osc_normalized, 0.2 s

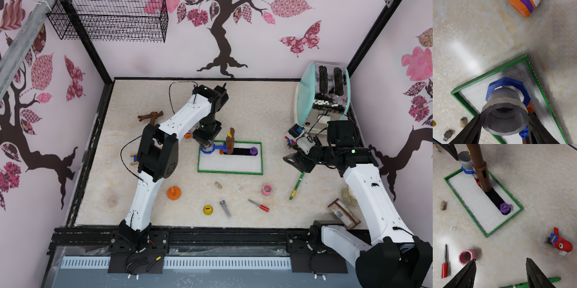R 258 -213 178, 43 51 -75, 76 -65 0, 56. L 359 74 77, -10 2 -99, 84 -53 -10, 51. Camera -120 42 918, 49 0 -87, 0 -100 0

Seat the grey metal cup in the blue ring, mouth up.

[0.000, 0.000, 0.000, 0.000, 0.000, 0.000, -0.22, 0.007, -0.007, -0.014, 0.002, -0.019, -0.010, 0.81]
